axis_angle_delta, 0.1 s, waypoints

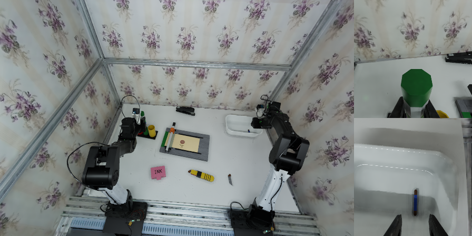R 528 -421 106, 50 2 -86, 5 -100 0, 33. L 466 306 172, 96 -12 -26, -13 -99 1, 24. Camera -127 58 889, 65 4 -76, 7 -100 1

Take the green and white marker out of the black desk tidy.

right position: 0.0 0.0 0.0; rotation: 0.06 0.54 -0.84 0.2; gripper: 3.3
left position: 0.0 0.0 0.7; rotation: -0.04 -0.93 0.37 0.7; gripper: 1.7
